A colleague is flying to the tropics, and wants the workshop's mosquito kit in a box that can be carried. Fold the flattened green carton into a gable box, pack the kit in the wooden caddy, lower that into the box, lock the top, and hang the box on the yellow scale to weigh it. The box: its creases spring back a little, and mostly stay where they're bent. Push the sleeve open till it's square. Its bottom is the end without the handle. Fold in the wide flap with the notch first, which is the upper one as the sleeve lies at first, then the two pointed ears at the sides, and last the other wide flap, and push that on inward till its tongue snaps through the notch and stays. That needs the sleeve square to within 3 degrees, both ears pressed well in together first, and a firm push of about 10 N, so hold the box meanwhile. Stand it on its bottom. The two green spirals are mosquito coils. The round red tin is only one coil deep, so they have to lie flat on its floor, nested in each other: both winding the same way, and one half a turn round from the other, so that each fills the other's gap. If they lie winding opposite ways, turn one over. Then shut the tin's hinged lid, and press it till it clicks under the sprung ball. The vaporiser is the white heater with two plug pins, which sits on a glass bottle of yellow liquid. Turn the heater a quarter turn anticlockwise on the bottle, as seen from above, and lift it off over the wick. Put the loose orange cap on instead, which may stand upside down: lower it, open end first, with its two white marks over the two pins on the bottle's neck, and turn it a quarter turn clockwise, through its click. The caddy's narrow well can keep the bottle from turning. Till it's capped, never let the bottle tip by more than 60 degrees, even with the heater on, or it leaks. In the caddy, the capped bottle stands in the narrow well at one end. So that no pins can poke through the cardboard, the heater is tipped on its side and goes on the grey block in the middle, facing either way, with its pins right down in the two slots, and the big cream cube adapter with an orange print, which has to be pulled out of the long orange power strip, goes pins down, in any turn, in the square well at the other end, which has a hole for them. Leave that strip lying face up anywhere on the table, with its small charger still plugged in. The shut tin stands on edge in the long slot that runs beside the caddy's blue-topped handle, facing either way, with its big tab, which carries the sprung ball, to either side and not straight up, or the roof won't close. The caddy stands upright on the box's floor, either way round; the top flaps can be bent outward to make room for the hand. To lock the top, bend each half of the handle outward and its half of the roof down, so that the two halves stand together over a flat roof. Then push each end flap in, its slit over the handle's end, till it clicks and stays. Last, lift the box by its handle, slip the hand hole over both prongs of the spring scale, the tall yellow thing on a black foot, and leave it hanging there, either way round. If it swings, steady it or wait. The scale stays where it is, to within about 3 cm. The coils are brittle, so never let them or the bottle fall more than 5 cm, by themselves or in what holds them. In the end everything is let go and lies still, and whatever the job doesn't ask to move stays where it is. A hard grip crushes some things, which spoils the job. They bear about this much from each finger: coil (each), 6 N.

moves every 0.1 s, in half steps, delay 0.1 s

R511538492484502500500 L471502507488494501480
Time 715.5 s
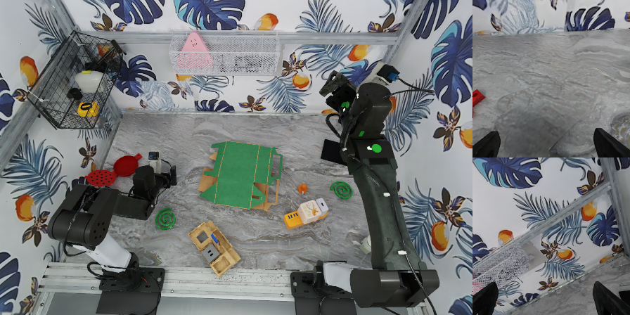C557 R568610382513509599583554484092 L420711380503543590600502495092

R524576486468504501500 L441502516474490502480
R538626475447508501500 L403500528460484499461
R547656468435510503500 L385492536452482497471
R546672461427510504500 L386504525445484493477
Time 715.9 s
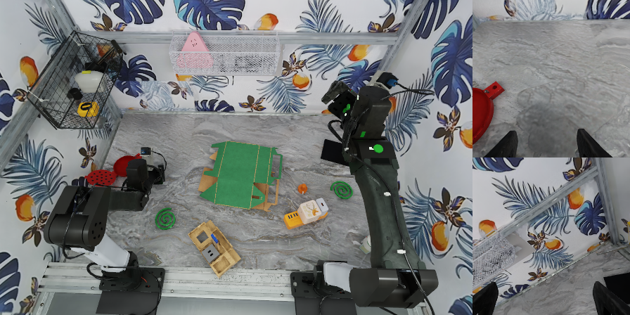C557 R572621381517524596582551473092 L408711384495554584600502505052

R546680457424510507500 L395524509439486487491
R545688458422508510500 L429548496444494486495
R544692456418508513500 L457558488453498486500
R543690453419508515500 L489548483469504490500
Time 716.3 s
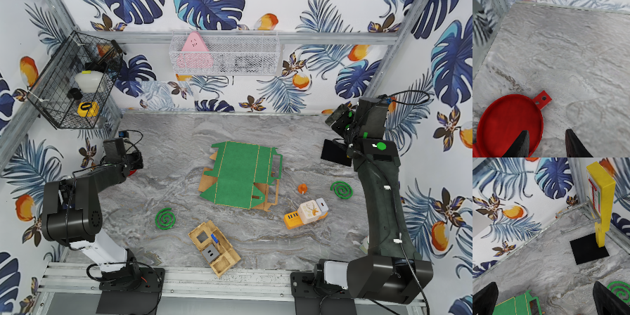C557 R581647376521557579577540451092 L388710390488571570599500517036

R538682450423508517500 L504524488482506495500
R537678447423508520500 L505504498493506496500
R537676445424508523500 L505494507
R537672445427508526500 L503490511
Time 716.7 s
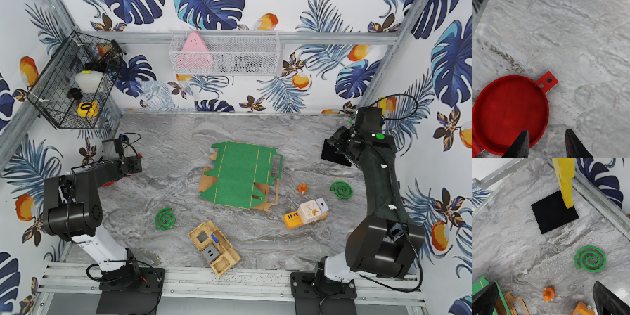C557 R588675370518585549570524433092 L388716386490578561599499517036

R535666444428508527500 L505490512
R533654447435508528500 L501492510
R531642451437508528500 L503498504
R524606472459504521500
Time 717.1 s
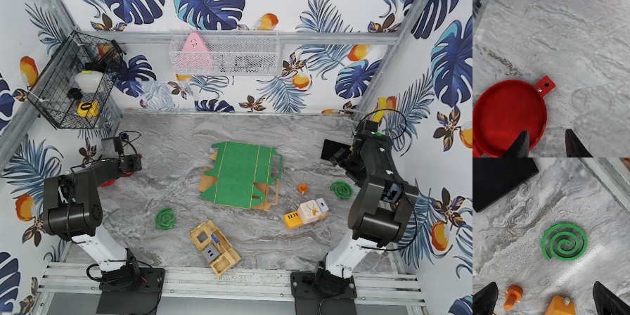C557 R595704363507599513563506422092 L388715388492578562599499515036

R517576489477500513500
R506534497490498506500
R504508502
R502500501
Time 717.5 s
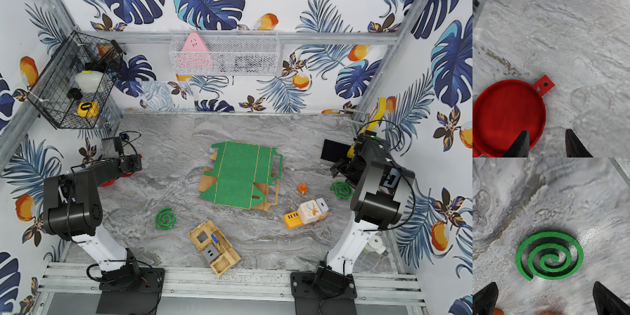C557 R598717361501600500561499421092 L388715388492578562599498515036

hold
hold
L494516511500502500494
R498500495 L491528520502502501494
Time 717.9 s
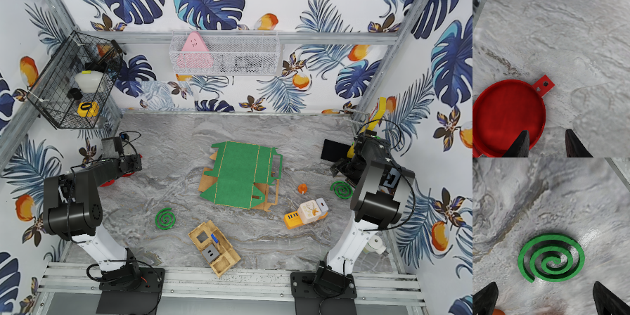C557 R599717362501600501561500421092 L388715388492578562599498515035

R498502492 L492528523
R498502492 L490522522504502502495
R498502495 L488510526508502502495
L488506527508502502500
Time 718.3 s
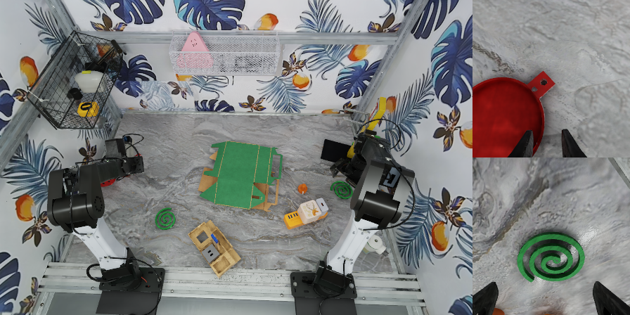C557 R599717361500600499562499421092 L388722389493580559599498513028

L489508521508502502500
L491502516506502501500
L493502512506500501500
L494504511506500501500
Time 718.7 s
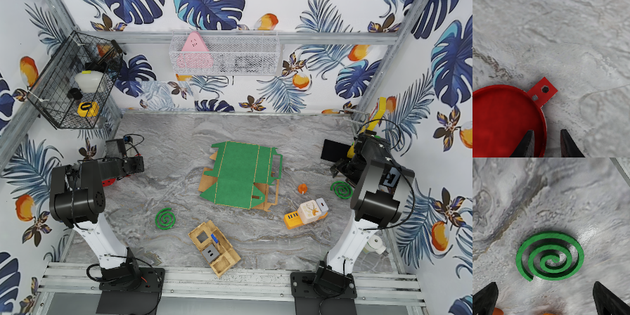C557 R598717361500600499562499421092 L387724391494580560599499512026

L494508511506500501500
L494512506
L495508504
L496504503
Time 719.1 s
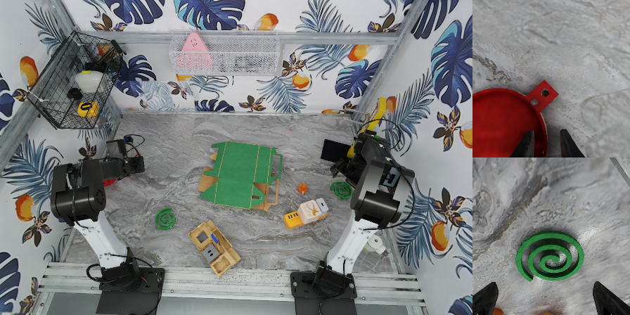C557 R598717361500600499562499421092 L387725392494579561599499512026

L496502500502498501473
L496502498502498501473
L497504496502498501491
L497504496
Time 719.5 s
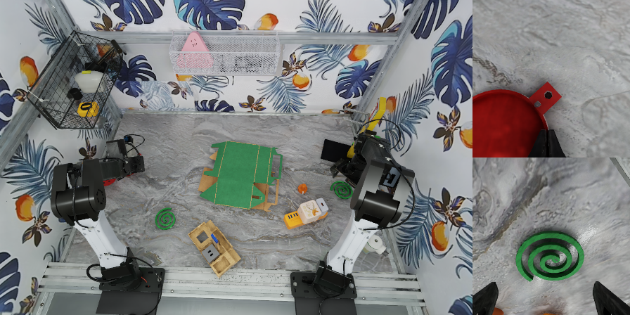C557 R598717361500600499562499421092 L387725393494579562599499512004

L497504496
L497502496
L497504496
L497504496
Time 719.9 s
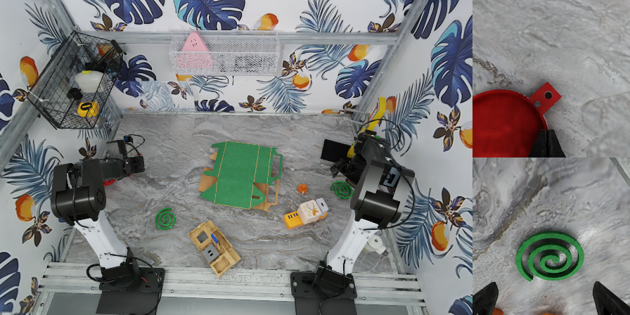C557 R598717361500600499562499421092 L387725393493578563599499512004

L498504495
L498504495
L498504495
L498504495
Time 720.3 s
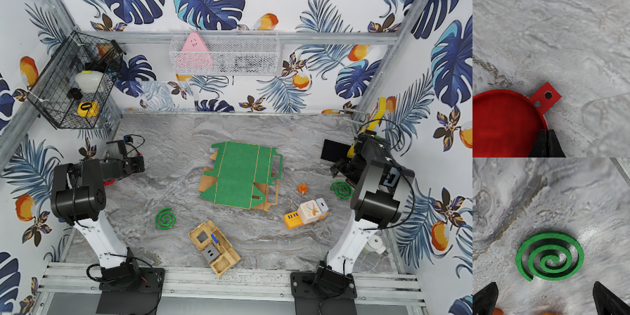C557 R598717361500600499562499421092 L387725393493577563599499512004

L500504496
L501504494
L500504496
L500504496
L500504496
L524504493498490499497
L549504493498480499497
L569504490496470500497
L588504488496468495497
L567502489496474495497
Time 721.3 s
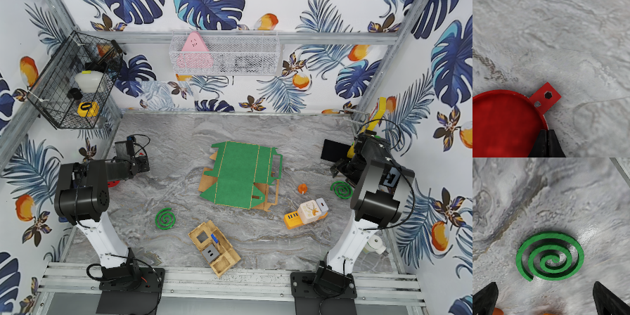C557 R598717361500600499562499421092 L392725393485577563598501522004

L552502487496474495497
L542502486495474497497
L545502488496478498497
L547502489495484497497
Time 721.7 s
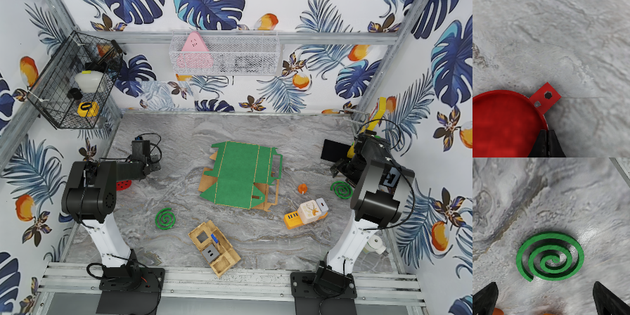C557 R599717361500600499562499421092 L399725392478576561594501534004

L542502493495486497497
L535500494495488497497
L533500497496490498497
L530500500496492498497
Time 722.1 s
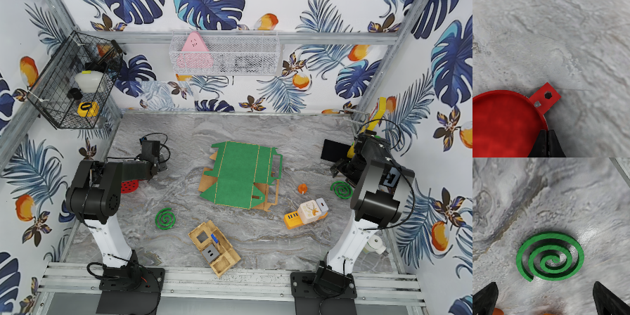C557 R599717361500600499562499421092 L404725391474577559591500541004

L529500502496492500497
L529500504497494501497
L525500504
L519500503
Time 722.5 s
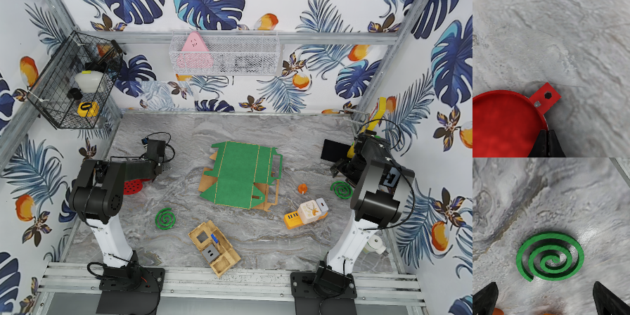C557 R599717361500600499562499421092 L407725391472577557589499545004

L514500503
L513500505
L513500505
L513500505
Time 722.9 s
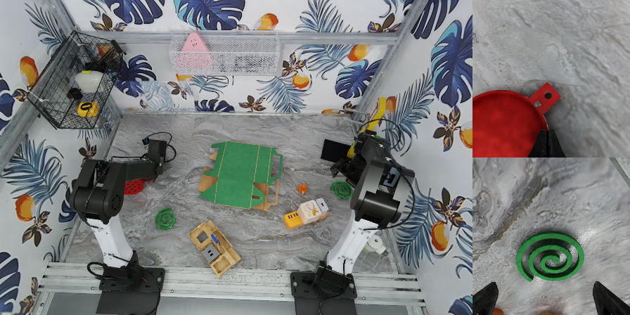C557 R599717361500600499562499421092 L408725390471577557589499546004

L513500505
L510500503
L506500501
hold
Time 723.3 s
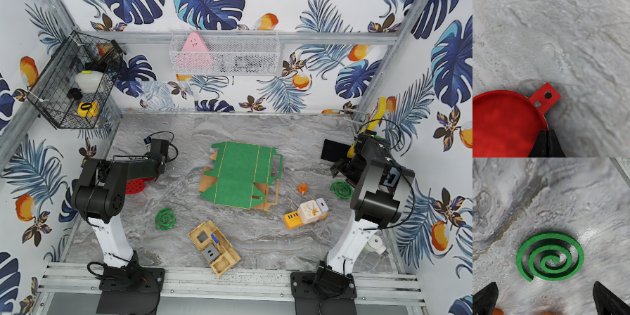C557 R599717361500600499562499421092 L409725391471577556589500546004

hold
L502500501498502499517
L502500501498502499517
L502498501500500500513
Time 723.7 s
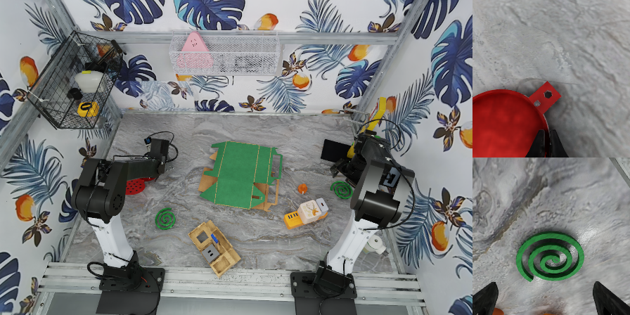C557 R599717361500600499562499421092 L409725391471578556589501546013

L498496504
L501462498501498498500
L502428492499498497500
L522430437486498483527
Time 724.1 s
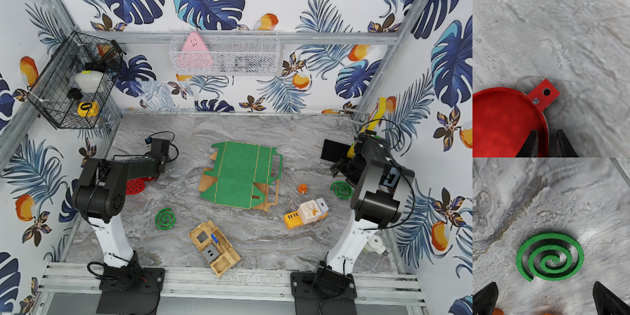C557 R599717361500600499562499421092 L409725390471579554589502545019

L539434389478494473527
L551456346468490462537
L554488316456486460524
L546508300445480463528
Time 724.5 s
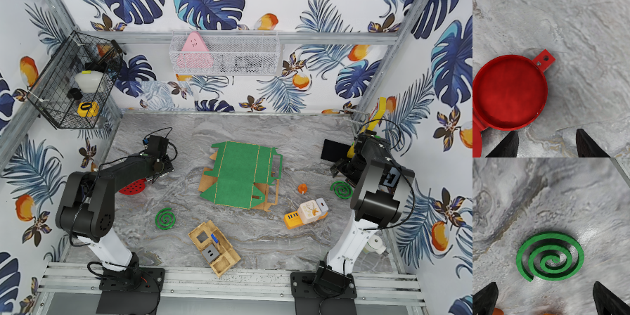C557 R599717361500600499562499421092 L416716376481587546589496545063

L544510296441476466517
L540504299441472470512
L536502299440468472505
L524512338451470481500
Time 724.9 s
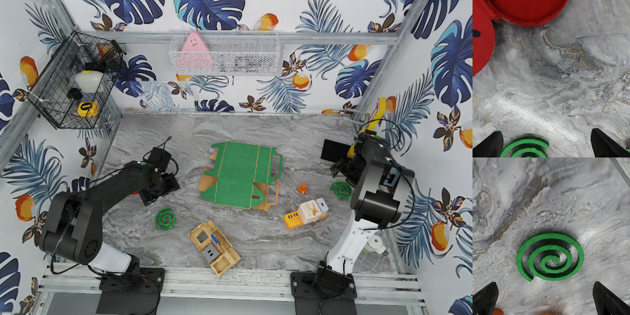C557 R599717361500600499562499421092 L424716348494598519585495553087

L514524378462474486500
L503520427477482492500
L500508462488486496500
L499500481496490498500
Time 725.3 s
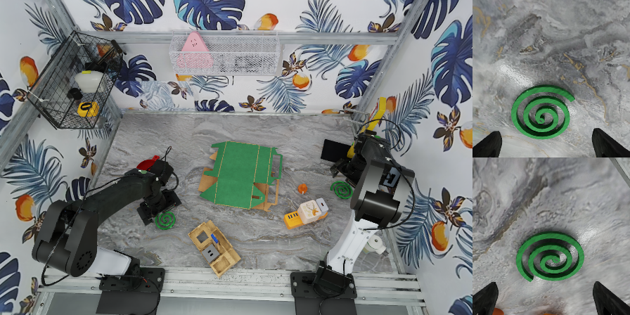C557 R599717361500600499562499421092 L427719331499600500579500561089

L498498487498494499500
L496498486
L496498486
L495498488
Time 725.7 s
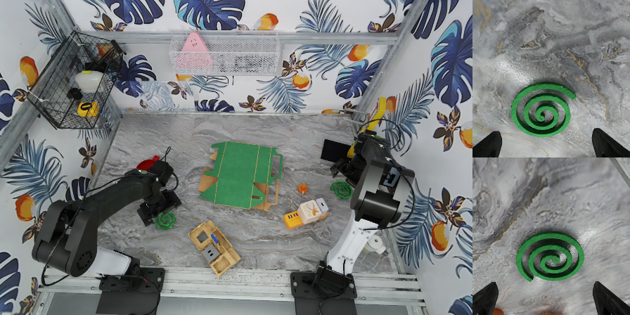C557 R599717361500600499562499421092 L427719331500600500578500562089

L496498491
L497498496
hold
hold
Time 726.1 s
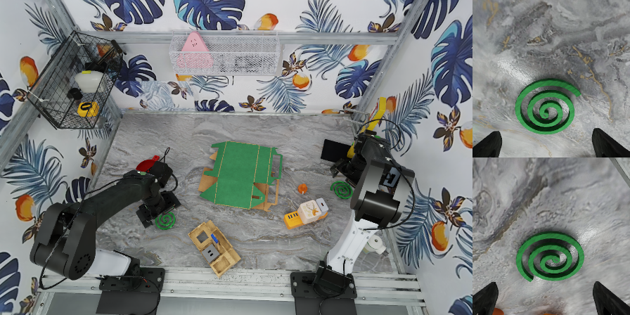C557 R599717361500600499562499421092 L427719329500600499578500563089

hold
L499514497500494500500
L500524496500488500500
L501530498503486499500
L503528506503488499500
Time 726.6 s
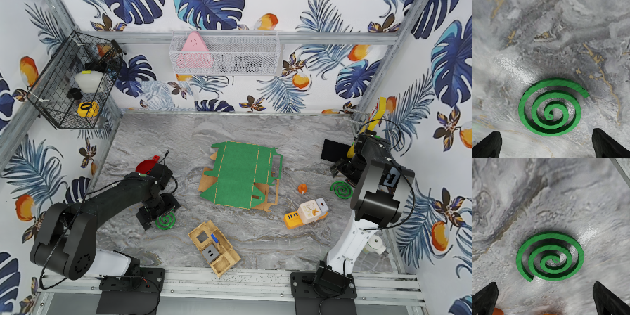C557 R599717361500600499562499421092 L426721327500600498576502566089

L506524510505490498500
L505524512503492499500
L504522509503494499500
L504522509
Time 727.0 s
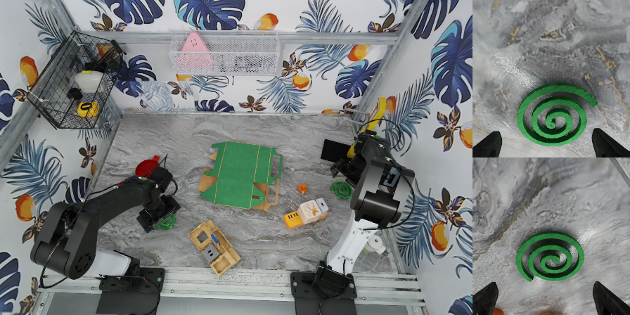C557 R599717361500600499562499421092 L426724327500600499572501569089

L505522507
L503520506
L503516506
L503512506
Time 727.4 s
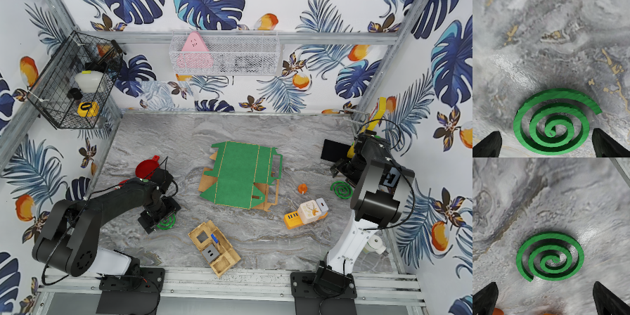C557 R599717361500600499562499421092 L426726327500600500571500570089

L503508506
L504508505
L503508504
L503508504
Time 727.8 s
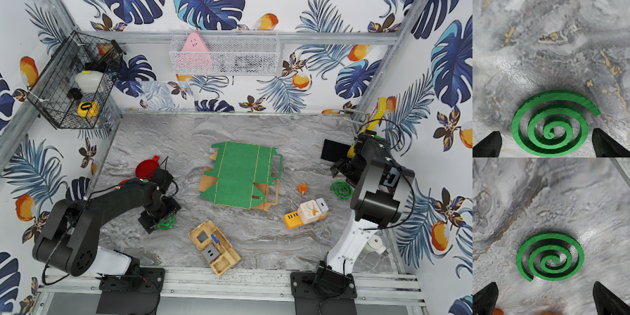C557 R599717361500600499562499421092 L426727328500600500571500570089

L503506504
L503504504
L503502504
hold
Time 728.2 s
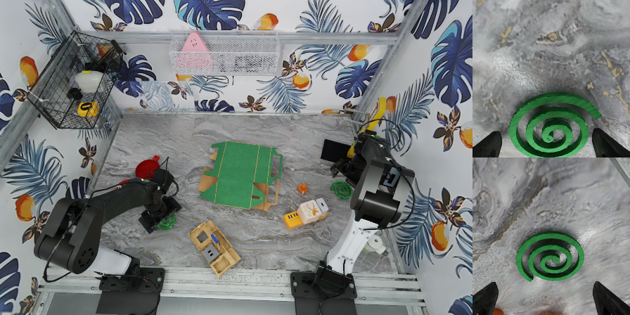C557 R599717361500600499562499421092 L427727328500600500571500570089

hold
hold
L500502500499500502481
L500500500500500500481
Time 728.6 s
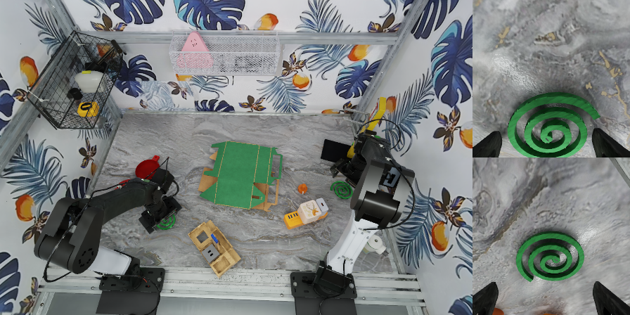C557 R599717361500600499562499421092 L427727328501600500571499570085

L496500498497500501490
L497500496
L496470500
L495440504497502501500
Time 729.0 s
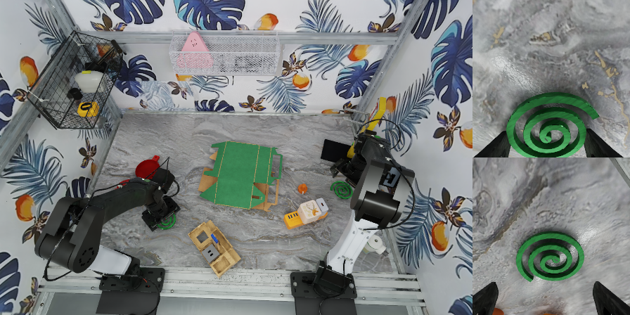C557 R599717361500600499562499421092 L427727328501600500571500570071

L493434546500518500500
L491440588503534499500
L486462615503546499500
L481482619500556500500
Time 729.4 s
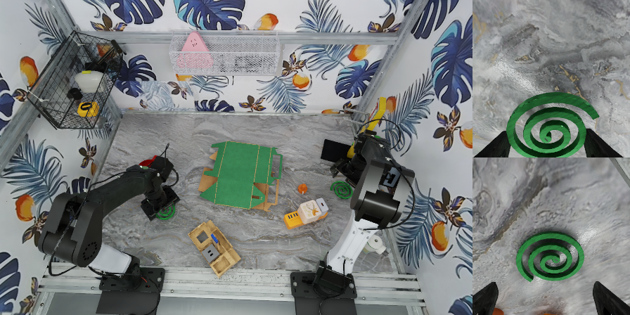C557 R599717361500600499562499421092 L427720338501600500576500565071

L478486617500560500500
L474482620501562498500
L462480616503560499500
L450482605503558499500
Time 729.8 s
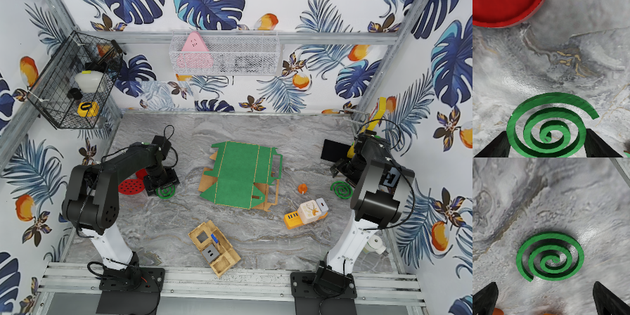C557 R599717361500600499562499421092 L424720359501600499590500544071

L435484588500552500500
L423484576498548499500
L415486565498542499500
L411486559500540500500
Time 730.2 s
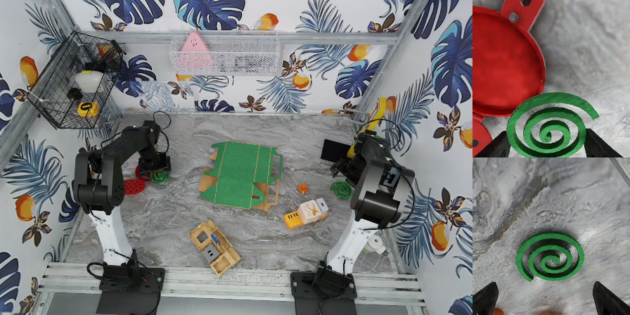C557 R599717361500600499562499421092 L413720375501600499597499524071

L420486548500536500500
L430486542500534500500
L456484526500524500500
L480486512500518500500
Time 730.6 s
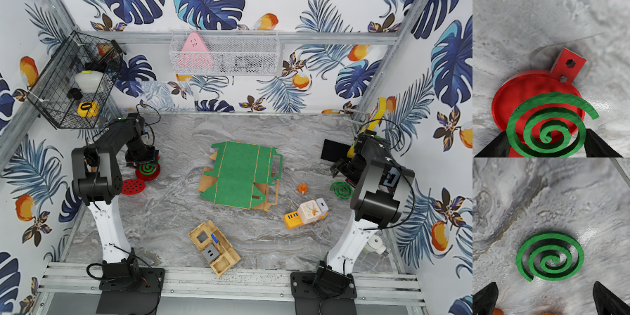C557 R599717361500600499562499421092 L401720383501600499599499510071

L493486501500512500500
L496486503501508498500
L495486504
L496486507
